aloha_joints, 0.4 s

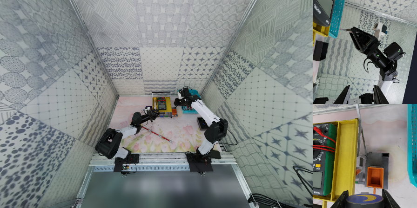R joints 20 100 97 -52 -2 20, 432 -149 226, 52 22 -82, 6 -97 -23, 45. L joints -27 83 33 57 38 -107, 314 38 251, 43 -90 9, 19 19 96, 34. Camera -113 57 887, 63 -1 -77, -1 -100 0
[-0.463, 1.453, 0.573, 0.997, 0.666, -1.865, 0.37, 0.341, 1.744, 1.695, -0.899, -0.032, 0.349, 0.48]

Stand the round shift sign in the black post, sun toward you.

[-0.463, 1.453, 0.573, 0.997, 0.666, -1.866, 0.37, 0.392, 1.967, 1.625, -0.546, 0.411, 0.152, 0.37]
